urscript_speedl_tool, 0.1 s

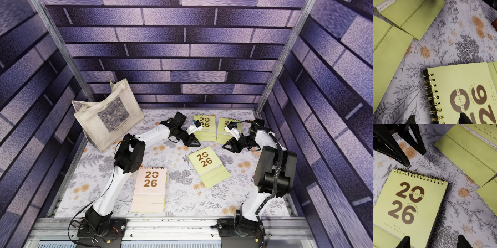R 221 765 488, -65 70 29, 64 30 71, 44. L 73 824 539, 80 60 -8, 23 -43 -87, 43. Camera 882, 1 77 64, 100 -1 0

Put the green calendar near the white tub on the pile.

speedl(in_tool([0.006, 0.005, 0.001, -0.04, -0.01, 0.00]), a=5) # right
rq_move(137) # right
speedl(in_tool([0.000, 0.000, 0.000, 0.00, 0.00, 0.00]), a=5) # left
rq_move(140) # left
